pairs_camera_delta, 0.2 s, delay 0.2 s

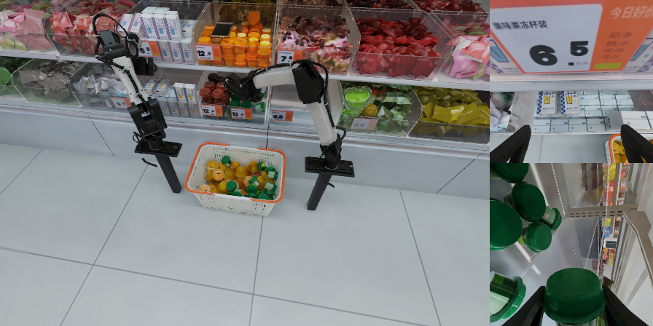R 68 -372 1126, 38 -44 82, 22 -81 -54, 58. L -432 -415 994, 15 -29 94, 99 12 -12, 94. Camera 1198, -1 -63 -78

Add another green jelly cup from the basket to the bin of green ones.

R: position x=-1 y=+7 z=+56 rotation rx=+0.6 ry=-5.6 rz=+11.3 grip=-3 | L: position x=+0 y=+0 z=+0 rotation rx=+0.1 ry=+0.0 rz=+0.0
